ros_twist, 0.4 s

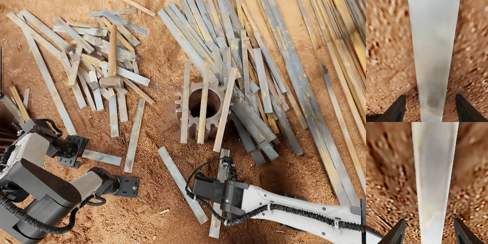R 24 -97 16, 0 1 -100, -8 -100 -1, 64. L 101 436 13, 0 -1 -100, 99 -11 0, 65. Camera 49 -5 727, 29 9 -95, 12 -99 -6

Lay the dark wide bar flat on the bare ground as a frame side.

right_twist: {linear: {x: 0.001, y: 0.001, z: -0.009}, angular: {x: 0.00, y: 0.02, z: 0.00}}
right_gripper: {position: 0.024}
left_twist: {linear: {x: 0.000, y: 0.000, z: 0.000}, angular: {x: 0.00, y: 0.00, z: 0.00}}
left_gripper: {position: 0.064}
